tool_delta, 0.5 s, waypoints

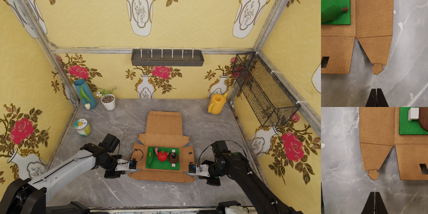R 210 779 235, -37 93 3, 6 -1 100, 0. L -175 781 256, 37 93 -2, -6 0 -100, 0. Camera 845, 1 75 66, 100 -1 0

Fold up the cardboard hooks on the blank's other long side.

R492503524500500500500 L495497524500500500500
